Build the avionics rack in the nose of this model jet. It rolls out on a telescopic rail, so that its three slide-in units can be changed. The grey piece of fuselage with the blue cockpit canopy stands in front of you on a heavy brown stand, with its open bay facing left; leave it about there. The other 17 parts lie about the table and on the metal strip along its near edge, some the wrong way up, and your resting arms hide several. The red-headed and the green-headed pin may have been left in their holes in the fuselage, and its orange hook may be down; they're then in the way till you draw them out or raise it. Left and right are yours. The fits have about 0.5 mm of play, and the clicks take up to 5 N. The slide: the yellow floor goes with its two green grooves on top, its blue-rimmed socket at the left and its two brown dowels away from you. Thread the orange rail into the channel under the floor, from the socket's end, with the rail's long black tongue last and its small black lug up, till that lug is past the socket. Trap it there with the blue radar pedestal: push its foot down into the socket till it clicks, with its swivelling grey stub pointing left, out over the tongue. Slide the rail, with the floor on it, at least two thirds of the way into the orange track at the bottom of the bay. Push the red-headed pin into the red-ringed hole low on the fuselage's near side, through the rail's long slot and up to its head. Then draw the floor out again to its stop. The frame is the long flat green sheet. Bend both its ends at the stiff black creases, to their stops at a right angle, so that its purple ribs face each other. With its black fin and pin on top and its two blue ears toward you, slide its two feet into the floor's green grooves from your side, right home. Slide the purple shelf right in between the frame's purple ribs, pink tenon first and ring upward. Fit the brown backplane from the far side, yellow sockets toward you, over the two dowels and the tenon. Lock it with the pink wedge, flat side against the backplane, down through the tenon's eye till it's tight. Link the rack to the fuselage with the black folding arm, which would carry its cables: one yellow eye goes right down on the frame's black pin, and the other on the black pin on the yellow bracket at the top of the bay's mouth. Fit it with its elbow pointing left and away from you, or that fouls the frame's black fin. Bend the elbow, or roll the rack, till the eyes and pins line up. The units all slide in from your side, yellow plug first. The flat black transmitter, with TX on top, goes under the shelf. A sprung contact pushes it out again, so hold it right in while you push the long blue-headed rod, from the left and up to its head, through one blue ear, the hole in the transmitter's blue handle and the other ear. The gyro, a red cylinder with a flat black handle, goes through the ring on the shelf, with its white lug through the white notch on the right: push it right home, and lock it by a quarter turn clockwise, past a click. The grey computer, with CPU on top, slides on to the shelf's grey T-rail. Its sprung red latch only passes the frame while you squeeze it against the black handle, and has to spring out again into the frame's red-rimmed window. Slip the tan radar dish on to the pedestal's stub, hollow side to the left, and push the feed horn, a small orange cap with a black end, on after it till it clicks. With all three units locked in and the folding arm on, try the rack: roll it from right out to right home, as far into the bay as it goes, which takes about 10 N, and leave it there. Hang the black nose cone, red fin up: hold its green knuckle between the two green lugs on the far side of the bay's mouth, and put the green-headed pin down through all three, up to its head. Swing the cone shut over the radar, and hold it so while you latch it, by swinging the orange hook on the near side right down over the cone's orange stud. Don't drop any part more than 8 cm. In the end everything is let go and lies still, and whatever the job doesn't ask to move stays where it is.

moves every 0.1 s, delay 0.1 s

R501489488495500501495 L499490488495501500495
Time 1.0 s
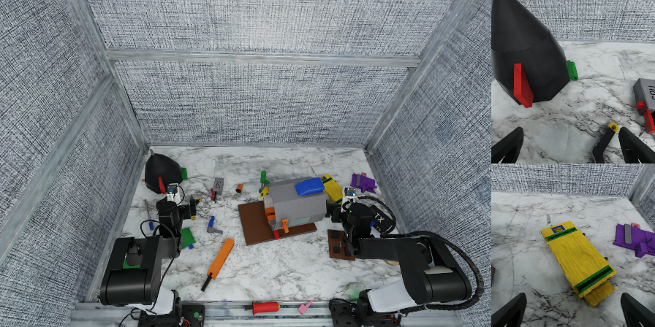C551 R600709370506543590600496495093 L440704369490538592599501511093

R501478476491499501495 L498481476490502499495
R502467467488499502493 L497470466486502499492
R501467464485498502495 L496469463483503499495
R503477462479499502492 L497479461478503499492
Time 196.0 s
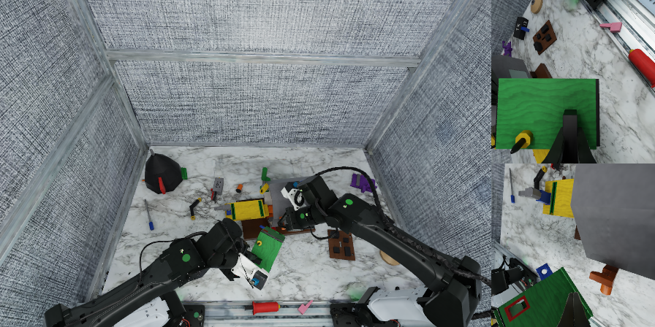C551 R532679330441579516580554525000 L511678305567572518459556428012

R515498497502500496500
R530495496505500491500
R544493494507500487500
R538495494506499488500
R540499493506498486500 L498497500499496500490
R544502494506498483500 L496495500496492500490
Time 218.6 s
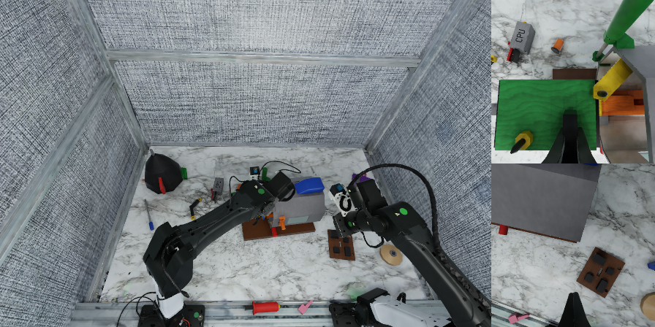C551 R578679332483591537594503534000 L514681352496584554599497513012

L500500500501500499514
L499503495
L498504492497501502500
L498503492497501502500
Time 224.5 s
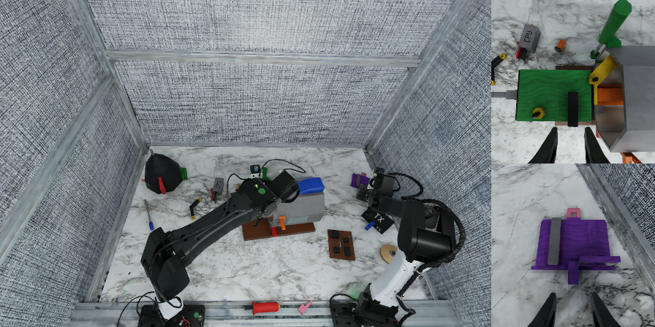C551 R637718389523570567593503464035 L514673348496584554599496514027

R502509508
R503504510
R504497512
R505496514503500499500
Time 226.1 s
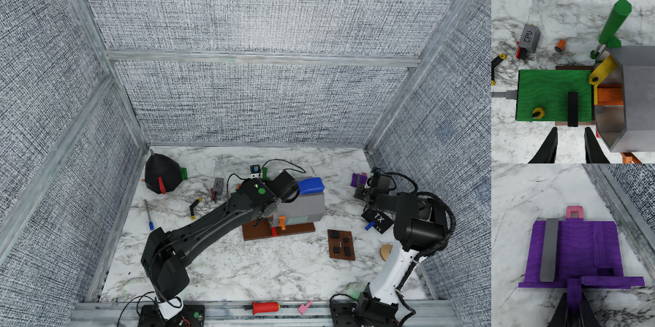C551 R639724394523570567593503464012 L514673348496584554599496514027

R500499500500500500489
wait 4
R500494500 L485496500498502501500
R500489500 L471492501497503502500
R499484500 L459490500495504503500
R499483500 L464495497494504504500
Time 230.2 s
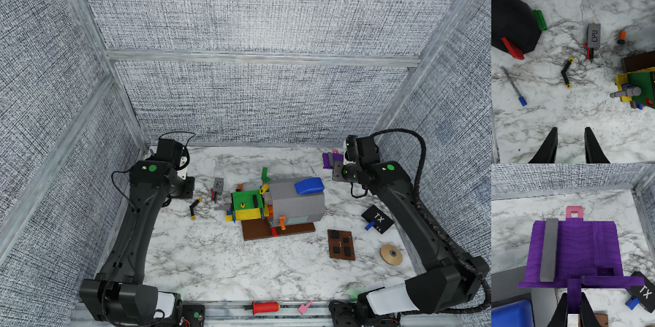C551 R585661372505576565599502490012 L455663350504591540600499492027

R471490466503498502490
R473494465503498502490
R474500465502498501490
R474503465502498501490
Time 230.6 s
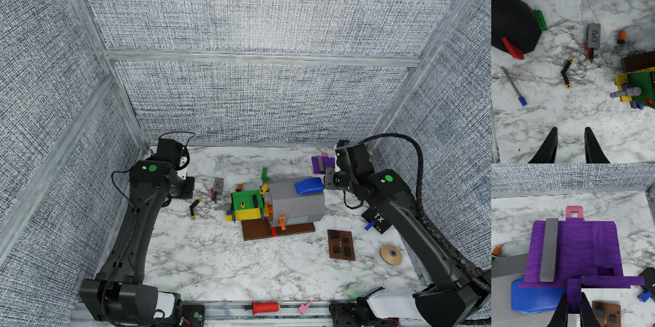C551 R573657363498573568600505496012 L455663350504591540600499492027

R474504467502499501490
R475503467502499501490
R476502467503500501490
R477502468503500501490
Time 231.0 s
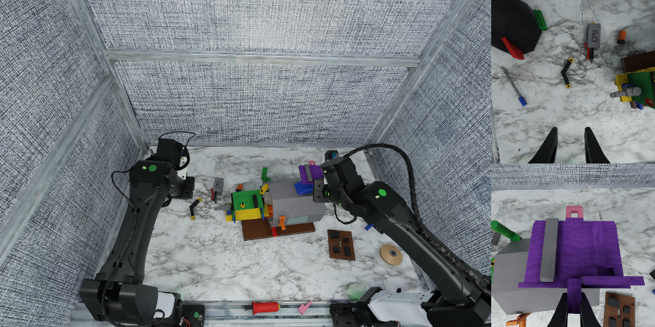C551 R562658353492572569600508504012 L455663350504591540600499492027

R478502468503500501490
R478502469503500501490
R479502470503500500490
R479503469503500500490
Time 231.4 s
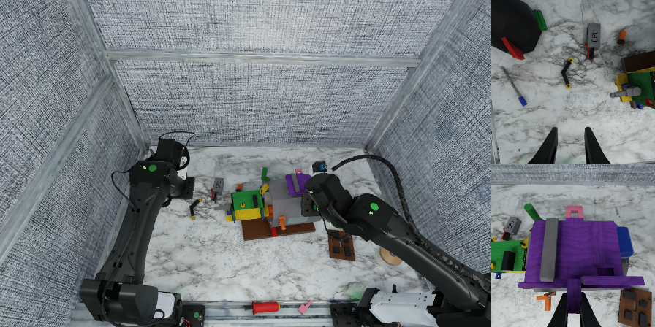C551 R550657342486571569599510510012 L455663350504591540600499492027

R480503470503501500490
R480503472504501500490
R479503473504501500490
R477503474504500500490
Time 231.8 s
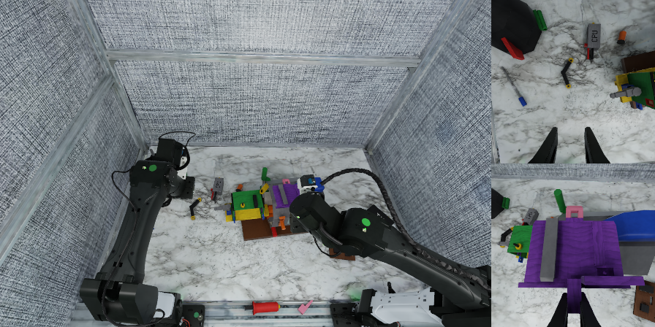C551 R540658332480569569598512517012 L455663350504591540600499492027

R478501475504500500490
R477498475505500501490
R476495475506500502490
R476495476506500502490
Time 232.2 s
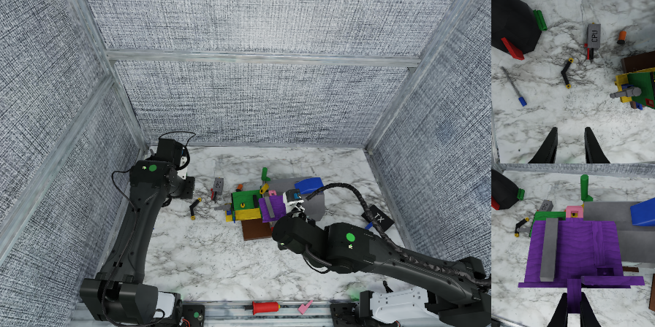C551 R528659321474568569596513523012 L455663350504591540600499492027

R476498477506501502490
R476501477506501501490
R477503478506501501490
R480512481505502500490
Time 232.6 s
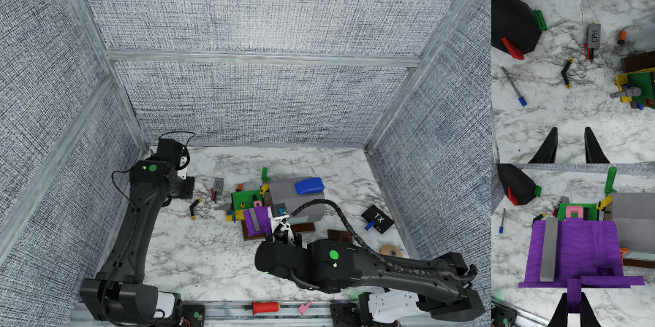C551 R518661311470566568595515528012 L455663350504591540600499492027

R482519485504504499490
R483523487504505499490
R486529491504506499490
R490533495504507499490
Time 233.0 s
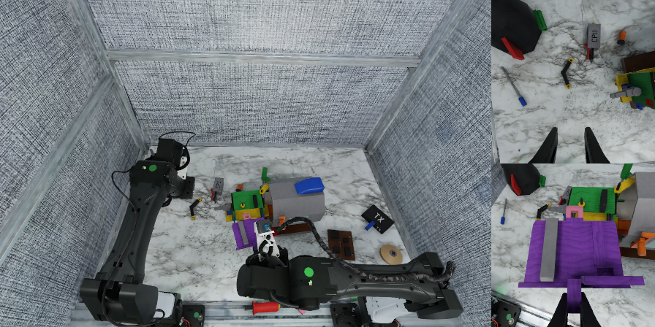C551 R511668306472567568595512527012 L455663350504591540600499492027

R494535499504508498490
R499541503503508496490
R502544505502508494490
R505542506502507494490
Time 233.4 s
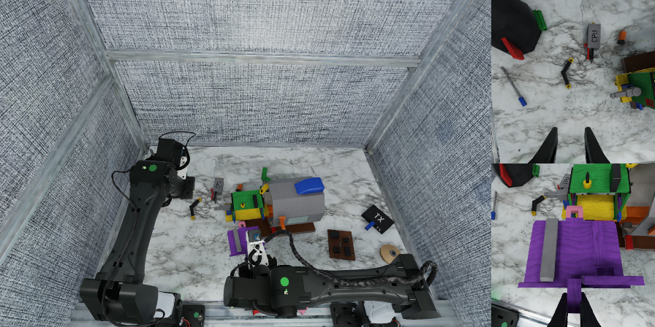C551 R507681305478569569597510521012 L455663350504591540600499492027

R512536515502507494490
R517531522501506493490
R520524526500506493490
R515518525500504494490
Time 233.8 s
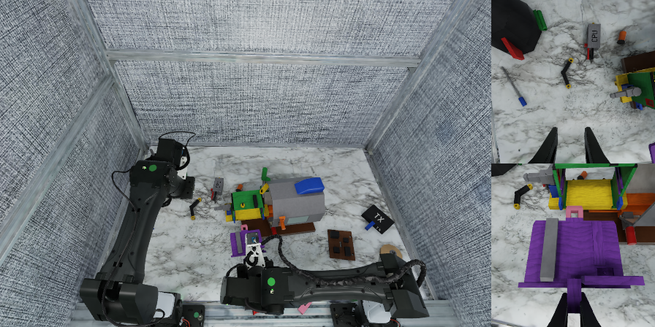C551 R509690309484570570599507515012 L455663350504591540600499492027

R510514519500500494490
R508512515501499494490
R508511510501498494490
R508510508501498493490
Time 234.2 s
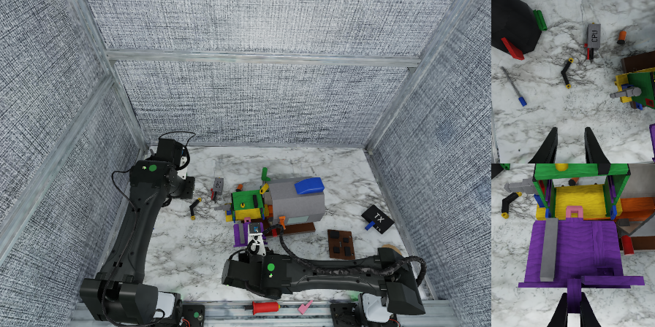C551 R510692317486570570599508511012 L455663350504591540600499492027

R508510507501498493490
R508509508501498493490
R507509509501499494490
R507509508500499494490
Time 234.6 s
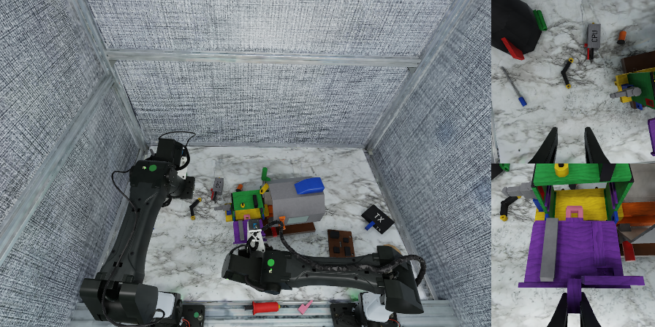C551 R510692319487570570599507512012 L455663350504591540600499492027

R507509507500499494490
R507507504500499494490
R506506502501499495490
R506505500501499495490
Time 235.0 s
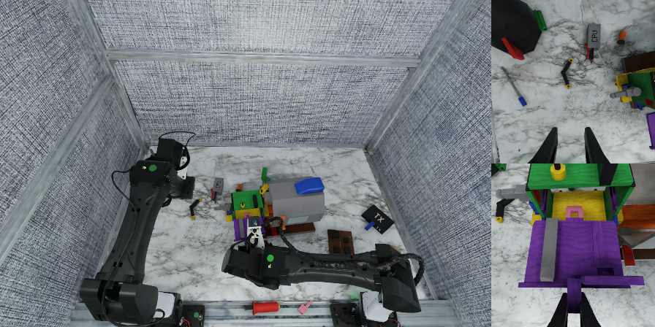C551 R510693321488571569599506512012 L455663350504591540600499492027

R506505500501499496490
R506505500501499496490
R506505500501499496490
R507505500501499496490
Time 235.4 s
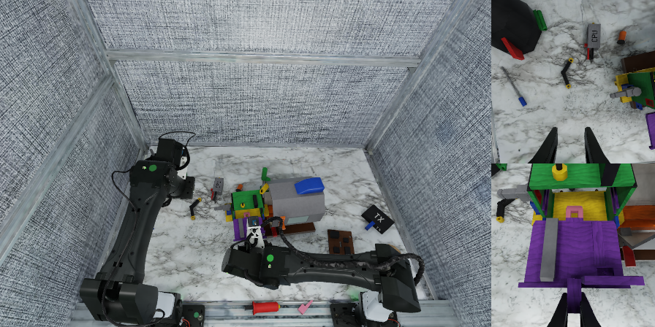C551 R510693321487571569599505512012 L455663350504591540600499492027

R506505500501499496490
R505503500
R503500500
R502499501
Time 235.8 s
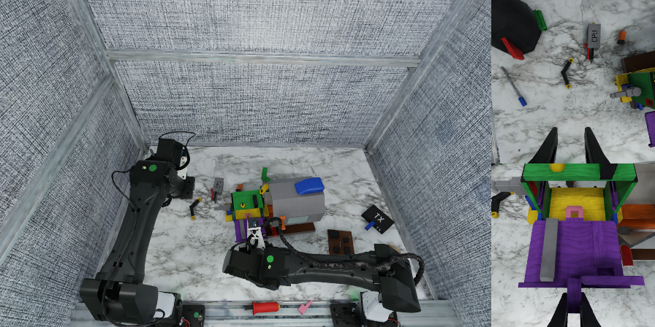C551 R511695321489571569599503514012 L455663350504591540600499492027

R501498501
R501497501
R500497501
R500497501
R500498500
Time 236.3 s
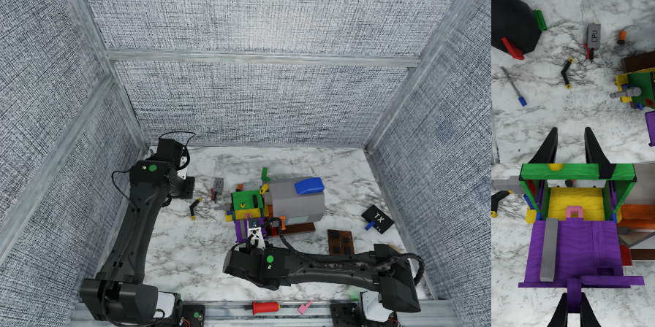C551 R511695321489571569599502514012 L455663350504591540600499492027

hold
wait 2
R500499503
R500499506
R499499506
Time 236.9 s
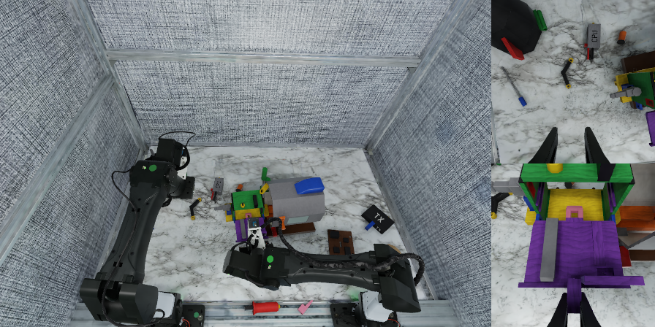C551 R511695321489571570599501513012 L455663350504591540600499492027

R499499509
R498500510
R497500508
R496500505
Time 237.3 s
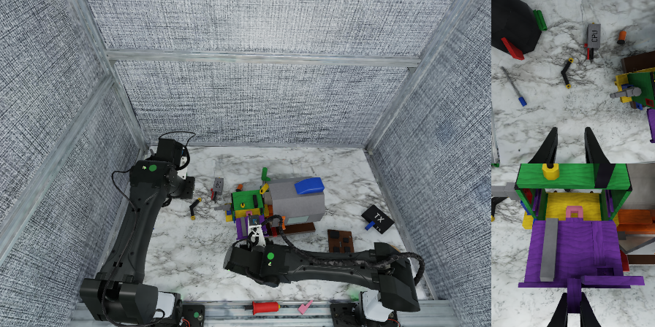C551 R512694324490570570599501513012 L455663350504591540600499492027

R496501502
R496501502
R496501502
R497501502
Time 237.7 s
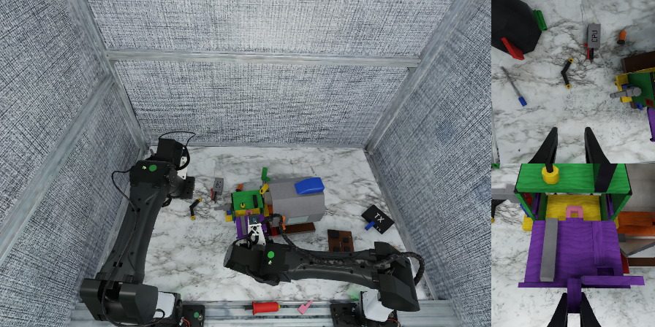C551 R512694324490570571599501513012 L455663350504591540600499492027

R497501501
R497501500
R497501499
R497502499
